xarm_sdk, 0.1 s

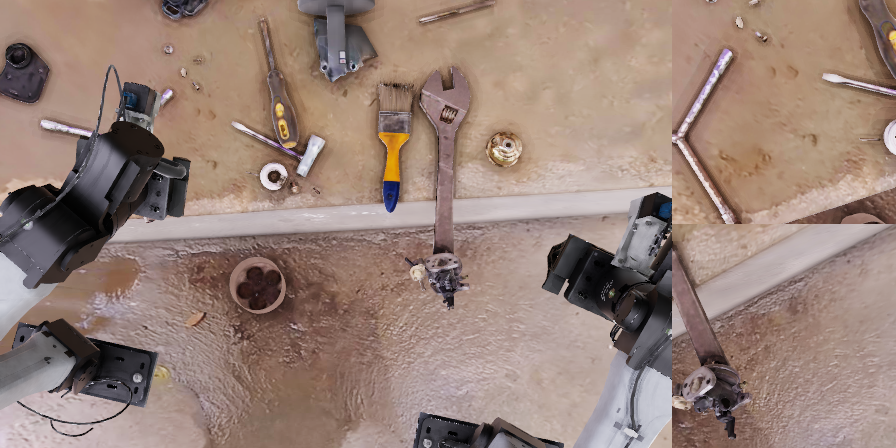R 251 -332 480, 36 17 -92, -15 -96 -24, 92. L 268 209 488, 56 -1 -83, -2 -100 0, 82. Camera 74 -63 1467, 17 4 -99, 21 -98 0
right.set_servo_cartesian([250.7, -332.0, 479.8, -165.6, -18.7, -13.8])
right.set_gripper_position(850)
left.set_servo_cartesian([268.4, 209.0, 487.8, -179.9, -34.3, -1.3])
left.set_gripper_position(760)

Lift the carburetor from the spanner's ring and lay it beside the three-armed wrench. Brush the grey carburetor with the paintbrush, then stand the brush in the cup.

right.set_servo_cartesian([245.9, -325.0, 468.7, -159.6, -16.7, -18.5])
left.set_servo_cartesian([268.1, 185.1, 479.2, -179.8, -37.5, 2.7])
left.set_gripper_position(744)
